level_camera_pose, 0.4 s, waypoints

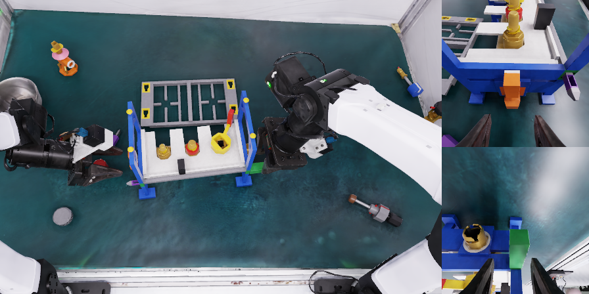R 122 626 280, -30 95 -6, 15 -1 -99, 43. L -197 664 286, 84 52 11, 14 -1 -99, 44. Camera 724, 4 90 44, 100 -5 0
R530656320470595494515499401043 L451666321584552511514499401044

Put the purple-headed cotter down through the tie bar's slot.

R533652319472596495515499401043 L451665322584552512514500401045
